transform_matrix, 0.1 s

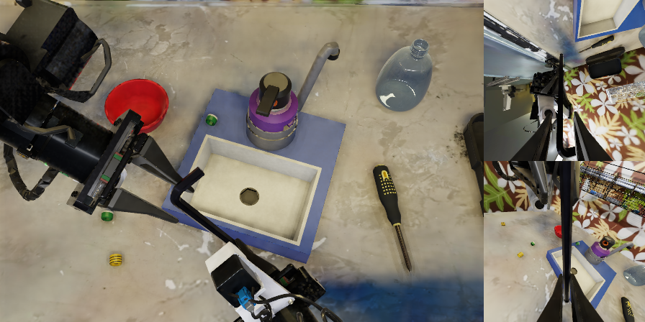R 169 1 174, 84 48 -25, 54 -77 32, 10. L 197 68 255, -27 -79 -54, 89 -43 18, 30. Camera 4 0 696, 48 0 -88, 0 -100 0
right matrix: 0.040 0.544 0.838 0.169 0.409 -0.774 0.483 0.001 0.911 0.324 -0.254 0.174; gripper: 0.010
left matrix: 0.374 0.886 -0.274 0.197 0.432 -0.428 -0.794 0.068 -0.821 0.179 -0.543 0.255; gripper: 0.030

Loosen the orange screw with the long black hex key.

right matrix: 0.043 0.550 0.834 0.169 0.413 -0.770 0.486 0.002 0.910 0.324 -0.260 0.173; gripper: 0.000
left matrix: 0.355 0.890 -0.286 0.192 0.436 -0.428 -0.792 0.069 -0.827 0.157 -0.540 0.255
